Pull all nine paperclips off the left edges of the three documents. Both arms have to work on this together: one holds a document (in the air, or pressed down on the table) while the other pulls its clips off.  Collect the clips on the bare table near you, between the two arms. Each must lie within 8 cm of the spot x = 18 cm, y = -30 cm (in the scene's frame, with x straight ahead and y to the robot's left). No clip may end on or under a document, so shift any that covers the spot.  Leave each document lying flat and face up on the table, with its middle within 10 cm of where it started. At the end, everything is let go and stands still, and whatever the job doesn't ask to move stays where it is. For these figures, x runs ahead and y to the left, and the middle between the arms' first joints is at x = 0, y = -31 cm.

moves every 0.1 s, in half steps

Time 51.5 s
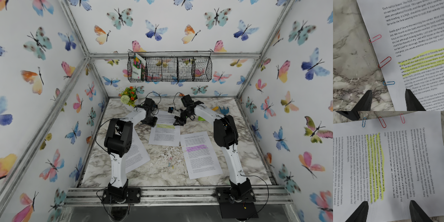C551 R513711396444582511519500598060 L473711391513595529591500459047

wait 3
R501526501 L497516497500490500500
R504550501 L494534497500482500500
R504562501 L496542496499484501500
R503560506 L496548490497490503500
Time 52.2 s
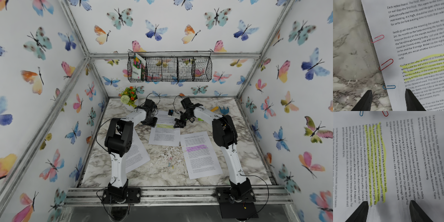C551 R514719394445583508519503598060 L472714391513595530594499465047

R500544508 L497544492497494503500
R502532510506500503500 L498540493
R503528506 L498528493
R507536501 L500528492
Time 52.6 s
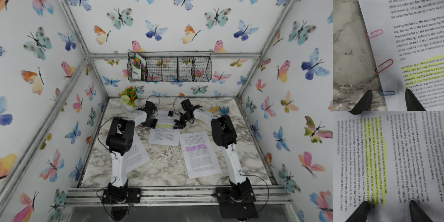C551 R513721395443582510519502598060 L472718391512595530594498467047

R508544497 L498526490
R511550494 L498528490
R513552493 L497526489
R513556493498502493500 L498522487
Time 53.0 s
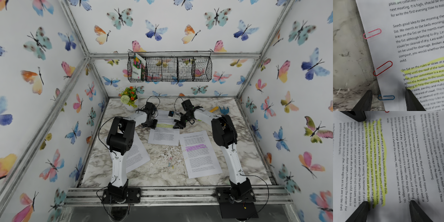C551 R513721395441580510519501598060 L472720392512595530594498467047

R514562491498502490500 L498516487
R514566488498502490500 L498514487
R515572487497502489500 L497514486
R515572487498502487500 L497514486
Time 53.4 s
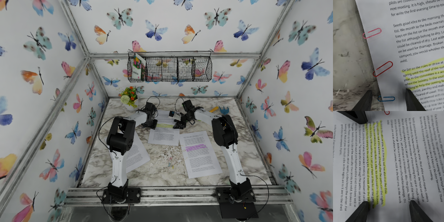C551 R513721395439578511518501598060 L472721392512594531594499467047

R515572487497502486500 L497512489
R515572487495502485500 L496510487
R515574487495502485500 L494510489
R515574487495502485500 L494508489
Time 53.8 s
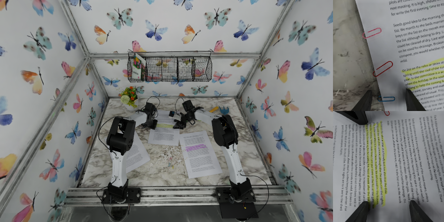C551 R513721395438578511518501598060 L472721392512594531594499467047

R515572487495502485500 L494508489
R515572487495502485500 L494510489
R515574487495502485500 L494508489
R515572487495502485500 L494508489
R515574487495502485500 L494504489497500503485
R515572487495502485500 L494498489497500503485
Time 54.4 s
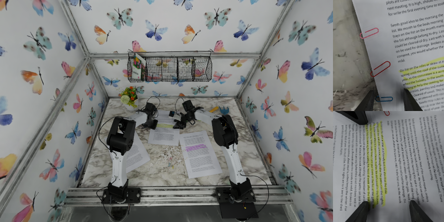C551 R513721395438578511518501598060 L473721392513594531594498466038

R515574487495502485500 L493498490497500506480
R515572487495502485500 L491500489496500504488
R515574487495502485500 L496500487496500501493
R515574487495502485500 L496500487496500501495
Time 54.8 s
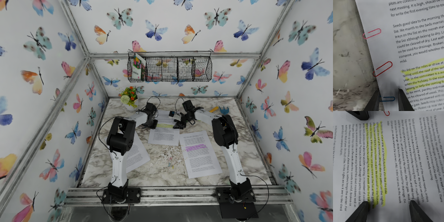C551 R513721395438578511518501598060 L472721392511594532594500467026

R515572487495502485500 L498500487496502501495
R515572487495502485500 L498500487496502501495
R515572487495502485500 L497500489496502501505
R515572487495502485500 L497500489
R515574487495502485500 L496494490
R515572487495502485500 L494488492
R517572486495502485500 L480484492
R517574486494502483500 L467480494
R518574487495502482500 L457478495
R521574487495504482500 L449474501
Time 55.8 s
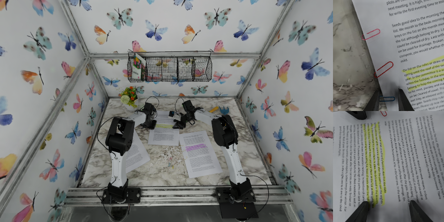C551 R512721395437577511518500598060 L469721390511595529594499466026

R521574487494504480500 L449470507
R524574487494504480500 L468470511
R524574487494504480500 L478456517507502498500
R524574487494504480500 L479440522511504497500
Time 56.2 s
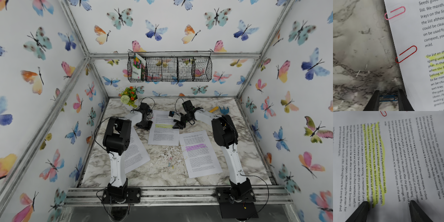C551 R512721395437577511518500598060 L462721387508597523595500467026

R524574487494504480500 L485440527513502496500
R524574487494504480500 L492442534515502495500
R524574487494504480500 L504448537517502494500
R524574487494504480500 L509454537517504494500
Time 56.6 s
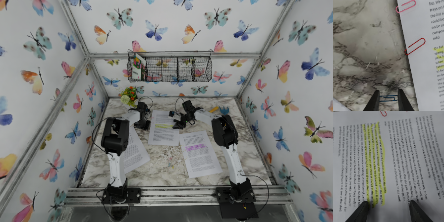C551 R512721395437577511518500598060 L460719386508597522595500468026

R524574487494504480500 L509454537517502494500
R524574487494504480500 L508454538518502495500
R524574487494504480500 L508458535517502494500
R524574487494504480500 L506470525513502496500
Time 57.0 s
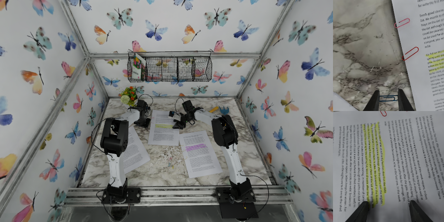C551 R512721395437577511518500598060 L460715390509596527594500467026

R524574487494504480500 L505488515508502497500
R524574487494504480500 L502500507
R524574487494504480500 L500504503
R524574487494504480500 L499506499
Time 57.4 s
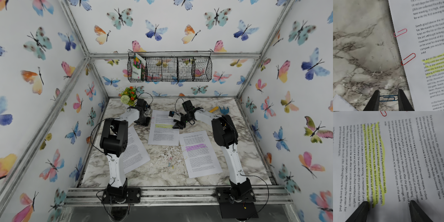C551 R512721395437577511518500598060 L461713392510595530594500466026

R524574487494504480500 L500506497
R524574487494504480500 L499506496
R524574487494504480500 L499506496
R524574487494504480500 L500506494
R524574487494504480500 L499506496
R524574487494504480500 L500506494
R524574487494504480500 L499506496
